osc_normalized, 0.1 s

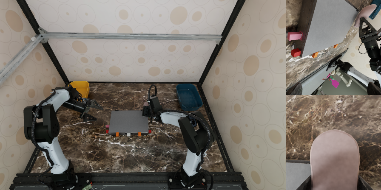R 410 -106 68, 62 27 -74, 3 -95 -31, 60. L 332 198 153, -7 -84 -54, 41 -52 75, 85. Camera -129 -50 875, 65 -2 -76, -1 -100 2

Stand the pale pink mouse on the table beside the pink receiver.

[-0.088, 0.102, 0.013, 0.081, -0.120, 0.218, -0.05, 0.003, -0.021, 0.011, -0.016, 0.224, 0.118, -0.85]
